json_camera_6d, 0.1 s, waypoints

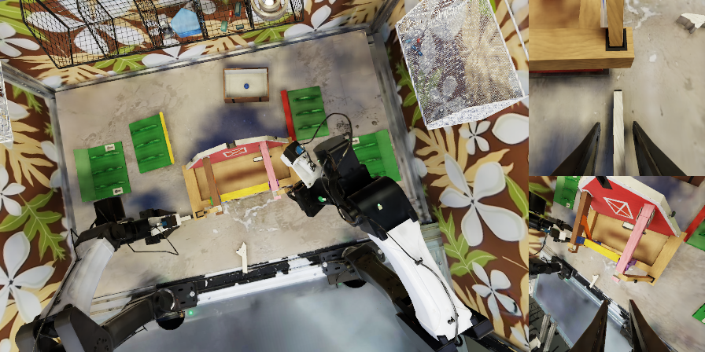R 72 35 613, -50 5 87, 70 -56 44, 26. L -289 142 830, 61 -10 79, 24 97 -7, 43. Camera 867, 0 -8 -100
{"right": {"position": [0.072, 0.035, 0.613], "rotation": [-0.508, -0.826, -0.245, 0.702, -0.562, 0.437], "gripper": 0.026}, "left": {"position": [-0.289, 0.142, 0.830], "rotation": [0.755, -0.235, -0.612, 0.244, 0.967, -0.069], "gripper": 0.043}}

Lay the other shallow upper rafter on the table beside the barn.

{"right": {"position": [0.072, 0.035, 0.613], "rotation": [-0.511, -0.825, -0.242, 0.703, -0.563, 0.435], "gripper": 0.025}, "left": {"position": [-0.294, 0.148, 0.820], "rotation": [0.754, -0.239, -0.612, 0.244, 0.967, -0.076], "gripper": 0.044}}
